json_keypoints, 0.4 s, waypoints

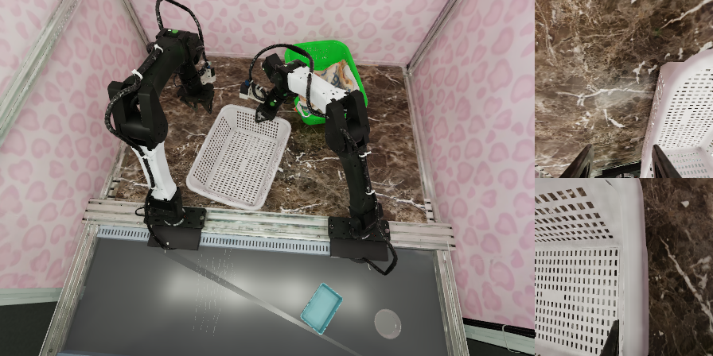R 362 55 83, -13 51 -85, 94 -22 -28, 11. L 345 242 144, -11 -10 -99, -22 -97 13, 52. Camera -191 -17 862, 38 3 -92, 7 -100 0
{"right": {"points": [378.1, -6.2, 184.5, 347.9, 58.9, 87.1, 377.0, 52.0, 78.5]}, "left": {"points": [357.8, 254.4, 263.1, 337.2, 207.2, 149.0, 352.7, 276.5, 140.0]}}

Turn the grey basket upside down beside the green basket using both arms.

{"right": {"points": [375.0, -3.8, 181.8, 344.2, 57.6, 82.5, 368.4, 52.9, 75.4]}, "left": {"points": [355.6, 255.1, 263.9, 329.6, 207.7, 151.1, 344.0, 276.0, 141.1]}}
